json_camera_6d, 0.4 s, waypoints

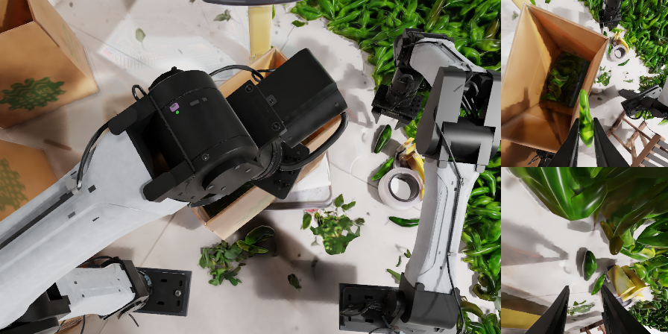R 350 -114 891, 7 48 88, 88 38 -28, 46. L 31 -13 480, 25 2 97, 85 47 -23, 20. Camera 905, -4 -29 -96
{"right": {"position": [0.350, -0.114, 0.891], "rotation": [0.465, -0.792, 0.396, 0.882, 0.380, -0.277], "gripper": 0.046}, "left": {"position": [0.031, -0.013, 0.480], "rotation": [0.454, -0.885, -0.103, 0.854, 0.466, -0.233], "gripper": 0.020}}

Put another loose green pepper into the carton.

{"right": {"position": [0.349, -0.110, 0.889], "rotation": [0.466, -0.787, 0.404, 0.882, 0.375, -0.285], "gripper": 0.046}, "left": {"position": [0.030, -0.015, 0.482], "rotation": [0.462, -0.880, -0.108, 0.849, 0.474, -0.233], "gripper": 0.017}}
